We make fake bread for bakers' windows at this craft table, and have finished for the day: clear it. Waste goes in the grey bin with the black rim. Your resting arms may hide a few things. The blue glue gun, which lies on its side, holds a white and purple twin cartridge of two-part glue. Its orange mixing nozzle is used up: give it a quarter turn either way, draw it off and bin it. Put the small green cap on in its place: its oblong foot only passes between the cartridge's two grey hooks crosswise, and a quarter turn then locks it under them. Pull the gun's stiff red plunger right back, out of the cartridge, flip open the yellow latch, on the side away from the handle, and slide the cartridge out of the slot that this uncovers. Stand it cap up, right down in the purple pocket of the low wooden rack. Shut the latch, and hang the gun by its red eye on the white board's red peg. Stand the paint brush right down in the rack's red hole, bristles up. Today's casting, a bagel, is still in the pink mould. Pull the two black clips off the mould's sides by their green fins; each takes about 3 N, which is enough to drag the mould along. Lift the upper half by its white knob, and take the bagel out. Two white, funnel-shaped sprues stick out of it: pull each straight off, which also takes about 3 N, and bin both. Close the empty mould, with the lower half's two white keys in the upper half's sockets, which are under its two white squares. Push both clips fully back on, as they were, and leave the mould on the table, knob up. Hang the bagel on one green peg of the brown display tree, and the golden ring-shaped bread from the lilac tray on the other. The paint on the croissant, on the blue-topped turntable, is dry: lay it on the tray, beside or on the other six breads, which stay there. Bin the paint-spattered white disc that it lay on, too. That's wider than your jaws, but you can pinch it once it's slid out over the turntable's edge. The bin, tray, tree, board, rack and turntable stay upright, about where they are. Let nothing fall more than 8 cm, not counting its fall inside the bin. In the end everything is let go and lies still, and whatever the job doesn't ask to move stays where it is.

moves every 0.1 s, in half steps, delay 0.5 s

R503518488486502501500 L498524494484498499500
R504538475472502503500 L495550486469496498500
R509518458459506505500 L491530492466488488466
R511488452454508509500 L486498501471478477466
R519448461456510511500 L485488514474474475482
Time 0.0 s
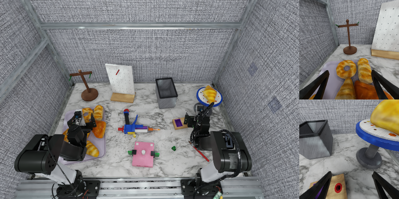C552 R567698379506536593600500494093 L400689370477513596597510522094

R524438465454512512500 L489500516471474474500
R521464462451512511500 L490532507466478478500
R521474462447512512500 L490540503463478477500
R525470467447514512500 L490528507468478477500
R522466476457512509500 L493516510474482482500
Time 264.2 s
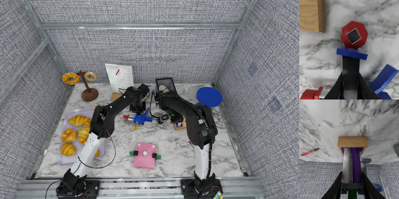C552 R546700369556582510481501598041 L478719395500598518600500499025

R500504503 L501502512
R500504503 L501504512
R500504503500500500518 L501502512
R500504503500500500518 L501504512
R500504503500500500517 L501502512
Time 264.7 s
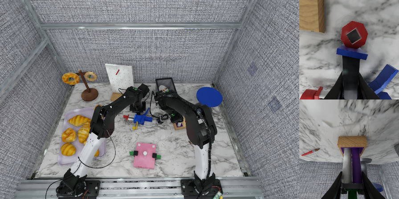C552 R546700369556582509482502598041 L478719395500598518600500499025

R500496500 L501504512
R500488497 L501502512
R500488497 L501502512
R492466476493504500500 L497486510504500499490
R484444455487510500500 L493468508504498499490
R461428457494510509500 L484458499504492499490
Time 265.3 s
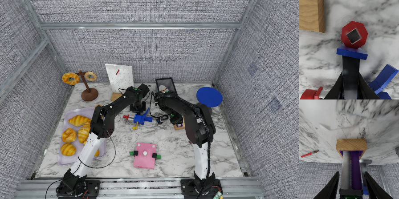C552 R546702369556582508482502598058 L478719395500598518600500499025

R443428460501510522500 L475450493503486500490
R442438466505510526500 L472446489503486500490
R446438461509516536500 L465438479500484500490
R447440452511520542500 L460430470498482501490
R443446447513524548500 L465430469497488502490
R436452448513524550500 L474430475498494501490
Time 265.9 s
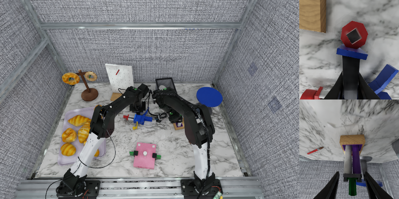C552 R541695367555583507485502599058 L478719396500598519600500503025

R431466451511524552460 L485430479
R428478456512524553460 L487428480
R421484464513526555461 L489428481
R419482471516526555482 L489428481
R413480480517526557495 L490434480
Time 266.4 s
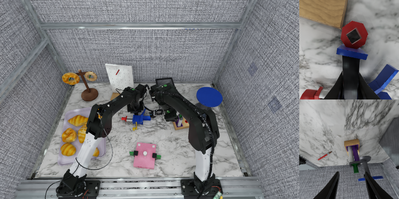C552 R532684362537592511497489599058 L473719395498598518599500514025

R412482483517524557500 L489450481
R409484488518524559500 L490474483495504504490
R407484492518524559500 L492498486494504505490
R403482497520524560500 L496510491494502505490
R401480504521524562500 L499510498
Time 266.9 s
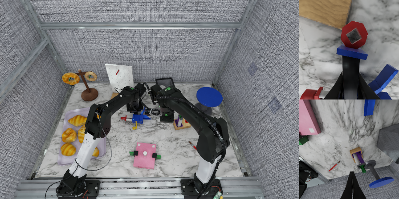C552 R522680355514598516515482597000 L473713394499598521599498515025

R398480506522524563500 L502508503
R396478510523524565500 L505508506
R392476513524522567500 L505508506
R390472517526522568500 L504512505
R388470521526522568500 L501514502
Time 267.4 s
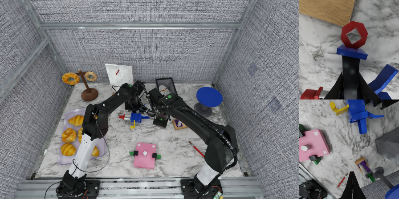C552 R509681352492596525534479592000 L471709391498598518599500513025

R387468522527522570500 L500516500
R388468523528522569500 L500514500
R389466525530522570500 L500508500
R391462528530522570500
R391464531530522570500
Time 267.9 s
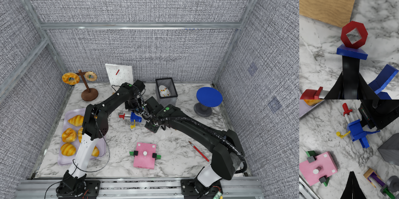C552 R495684351472588537552481583000 L472708392498598519599499513025

R394484529525520564500
R399506525519516556500
R417504519516512545500
R429508518514510539500
R438506516513506535500
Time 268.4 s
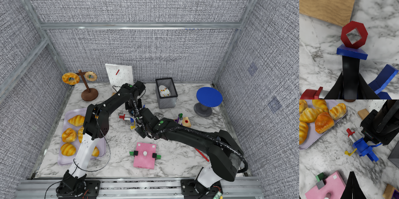C552 R479688351454573551566489575000 L472710392497598518599500513025

R442510513511504529500
R456500511509502526500
R464494509509502523500
R471492511509502523500
R476498511510500520500
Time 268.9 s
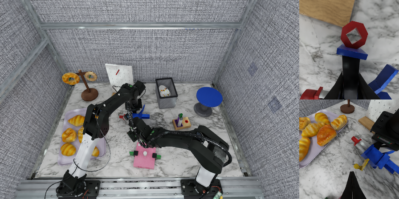C552 R468698352449564557572496569000 L472710392497598518599500513025

R478502507509500518500
R478494507509500518500
R477488509509500518500
R477486509509498518500
R480490507508498517500
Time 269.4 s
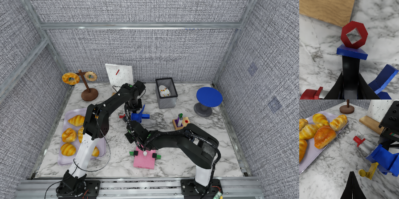C552 R465704354448562559574498567000 L472710392497598518599500513025

R483494508508498517500
R483492508508498517500
R483486508508498517500
R480480507508498517500
R480476507508498517500
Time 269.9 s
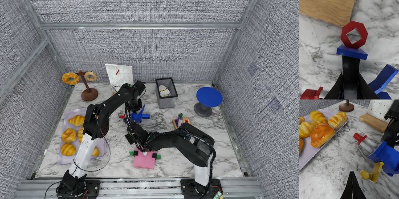C552 R465708354448561560574498567000 L472710392497598518599500513025

R480476507506498515500
R482478506506498515500
R482478506506498515500
R484480505505498514500
R485482504504498512500
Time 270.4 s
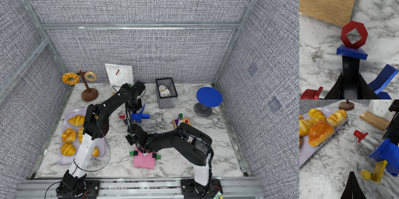C552 R465710354447561560574498567000 L472710392497598518599500513025

R488486501503496510500
R491490502502498506500
R496496501
hold
hold
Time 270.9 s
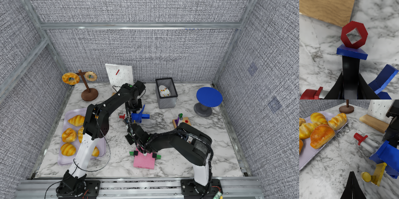C552 R464708355445557561574500567000 L472710392497598518599500513025

hold
R509500506
R517500512
R525502517
R531500519502498499500
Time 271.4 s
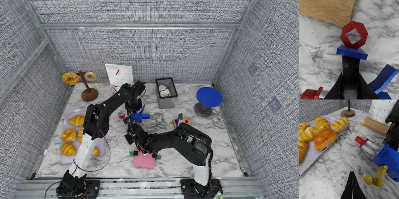C552 R463707354443555561574502568000 L472710392497598518599500513025

R530498517
R528492517
R529486519
R532484523 L497502492
R539484526506500498500 L494502489
R544482529506502498500 L493502488
R548482534506504495500 L492502486494502502490
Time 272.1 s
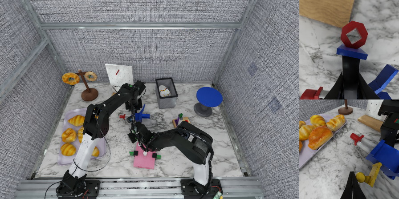C552 R467709357443557559573503568000 L473709393499598520599499514025

R551482539508508494500 L492504483492502503490
R550482540509508496500 L494504482492502503490
R540482527508504497500 L501496494
R528478517509500498500 L508494507504500495490
R526478515506500498500 L508494511506500495490
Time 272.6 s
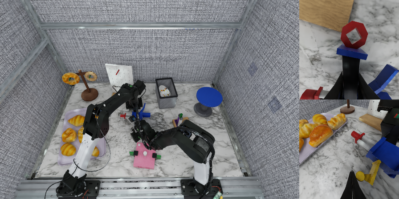C552 R470710358439557555570506571000 L473709395499597523599498514025

R530478520506502498500 L507494510505502496490
R533478521508504497500 L504492509
R531480519508504497500 L502492506
R528480517508506497500 L500492503
R526482518506506495500 L498492501
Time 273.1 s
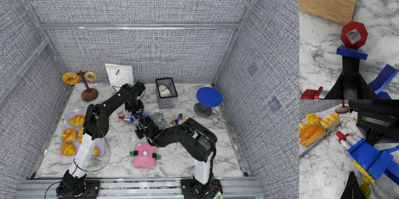C552 R476711363441557557571504570000 L472711392497599517599501514025

R525482517506508495500 L498492501
R525482517506508495500 L498492501
R525482517506508495500 L498494501
R525482517506508495500 L498494501
R524484515506508495500 L497496500
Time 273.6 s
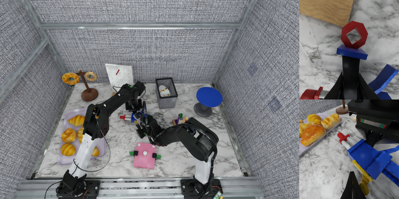C552 R477710364439556556570505571000 L472711392498598518599499514025

R521490515505508496500 L496500498
R517498512503508498500 L494506495
R514502512502506496500 L492510493
R513502510502506496500 L494510492
R512502509500506497500 L494510492
R510502507500506497500 L493510490
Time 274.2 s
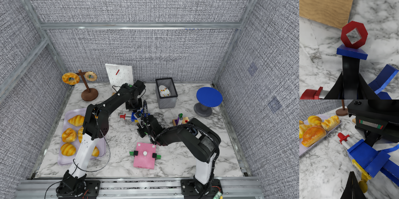C552 R478708364439555557570503571000 L473709393500598521599497513025

R510502507500506497500 L491510492
R522504483498510494500 L491510492
R533506458493512490500 L491510492
R546510434488508487526 L491510492
R544518418481502484526 L491510492
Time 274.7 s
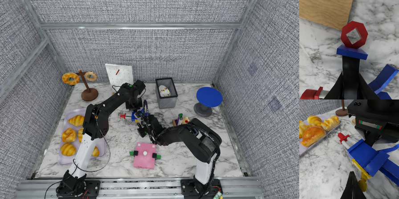C552 R478708364440555557570503571000 L473708394500598521599497513025

R538518414479496485518 L494510492
R536520411472488486500 L506508508502494496490
R538526407466484485500 L515504521508492491490
R540530410462482486500 L517504522510492490490
R547534408459482485500 L517498537519494489490
R550536406455480483500 L517490547527498490490
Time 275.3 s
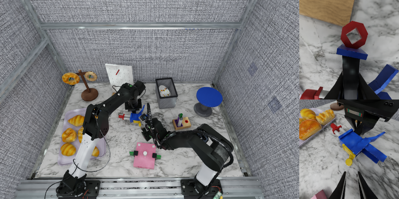C552 R490707357450562561576497565026 L470709390494599515599504510025

R549534401454476485500 L516478555534500489490
R549532401452474483500 L507454557543502491490
R552532402451474484500 L502432556550504490490
R545530402452474486500 L498422554551504492490
R545524409452476486500 L496416558557506493490
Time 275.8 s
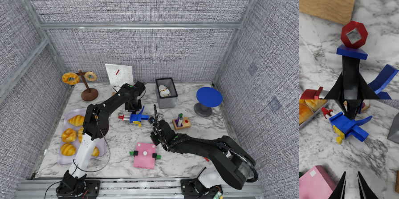C552 R505706349460573555578496562026 L471711392496598518599502511025

R546516414452476489500 L494418559560506493490
R529508429458476494500 L495430554552504493490
R530500436458478494500 L494424556555506494490
R531498437458478494500 L494416559561506492490
R519498446463480497500 L495420554554504492490
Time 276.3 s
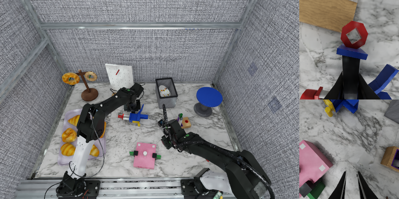C552 R522708340472587541577496563026 L469708395498593536600498510025

R525500447460482497500 L494410556560504493490
R532502449458484494500 L496400562566506491490
R522500456463486497500 L497410552558504492490
R525504457459486495500 L495402554563504491490
R535504457457488492500 L493392558569506489490
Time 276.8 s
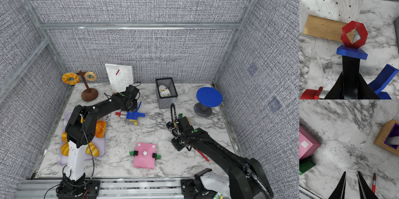C552 R538708335485595526578495563026 L465704397500584554600497505025

R523504463462490496500 L497400550560504490490
R525504469460492497500 L495388554564504490490
R525506474460494497500 L497374557573504488490
R536506481455498496500 L490370550578506487490
R538508487454498495500 L486366548580506488490
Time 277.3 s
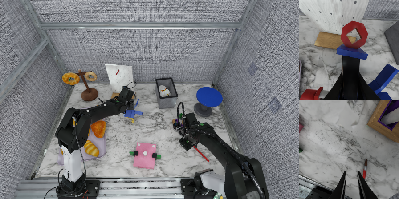C552 R550708332496599511578496563026 L461699400503571571600496500025

R524506485458496497500 L485358546583508488490
R511506484460492500500 L487352542585508487490
R491504477469492505500 L487348537586510486490
R477504475473492510500 L489346533588512484490
R467504472478494514500 L490350527586514486490
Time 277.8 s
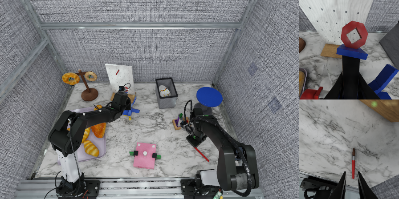C552 R564708333508600495581497559026 L456694402506552585600496495025

R463506473479494515500 L489364523583514488490
R462506476482494516500 L487398522573512491490
R461506477482496516500 L483432520561510495490
R465506479485496516500 L491444512549508496490
R468502484489498516500 L496438515546508495490
